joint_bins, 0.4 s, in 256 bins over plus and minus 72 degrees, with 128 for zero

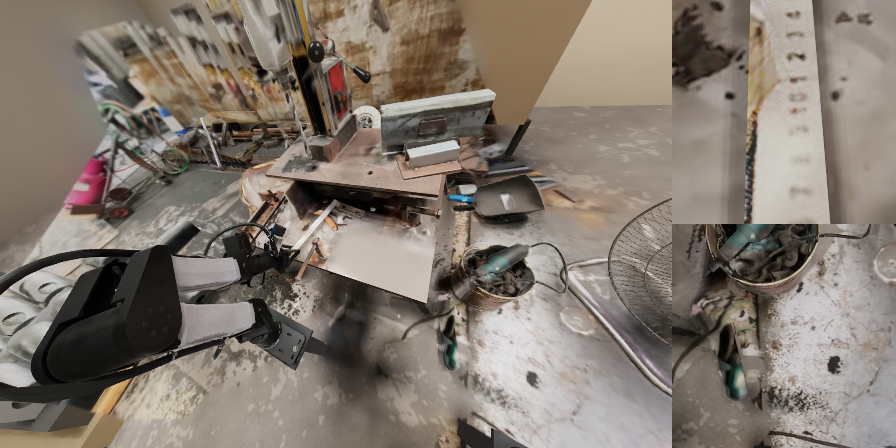R joints -13 78 99 -85 -5 -12, 277 -357 300, 46 -1 -89, 1 -100 1, 92. L joints 43 74 11 9 41 41, 244 385 15, 77 -18 -61, -22 -98 1, 25. Camera 53 3 549, 49 41 -77, 42 -88 -21

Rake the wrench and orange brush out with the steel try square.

128 128 128 128 128 128 255 129 128 128 127 129 129 55
